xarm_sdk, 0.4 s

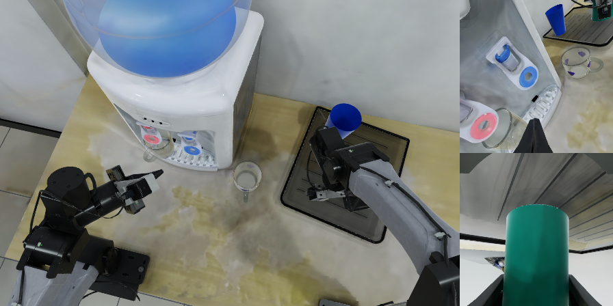R 302 -267 96, 22 -61 -76, 95 33 1, 65. L 207 213 166, 72 -60 -36, -69 -56 -45, 0. Camera 58 14 806, 34 8 -94, 22 -97 0
right.set_servo_cartesian([302.2, -267.4, 96.2, 179.5, 40.5, 108.7])
right.set_gripper_position(604)
left.set_servo_cartesian([206.8, 212.7, 166.5, -128.7, -55.1, -96.6])
left.set_gripper_position(0)

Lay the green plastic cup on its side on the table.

right.set_servo_cartesian([285.6, -256.8, 149.0, 179.0, 35.1, 107.5])
right.set_gripper_position(395)
left.set_servo_cartesian([206.9, 212.7, 166.3, -128.7, -55.1, -96.7])
